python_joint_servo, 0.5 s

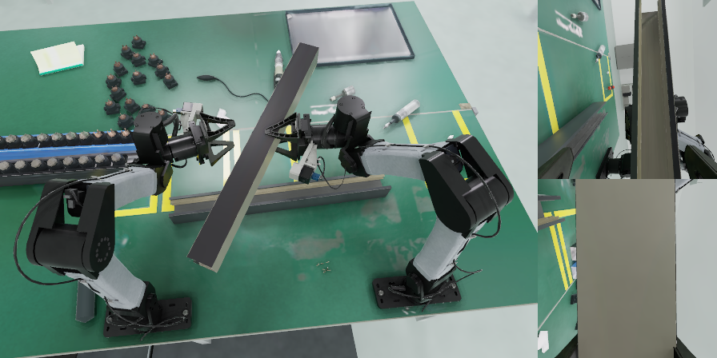R joints 25 102 52 46 -60 -97, 330 -2 228, 7 100 -2, -7 3 100, 57. L joints -12 97 46 40 61 -74, 367 94 207, 29 -95 -9, -10 -12 99, 92. Camera -125 35 837, 50 -3 -87, -9 -100 -2
right.servo_j([0.443, 1.773, 0.912, 0.807, -1.055, -1.692])
right.gripper.move(0.057)
left.servo_j([-0.203, 1.690, 0.805, 0.706, 1.072, -1.290])
left.gripper.move(0.092)

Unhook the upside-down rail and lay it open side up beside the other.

right.servo_j([0.403, 1.918, 0.876, 1.036, -1.150, -1.571])
right.gripper.move(0.017)
left.servo_j([-0.245, 1.724, 0.739, 0.827, 1.185, -1.412])
left.gripper.move(0.088)
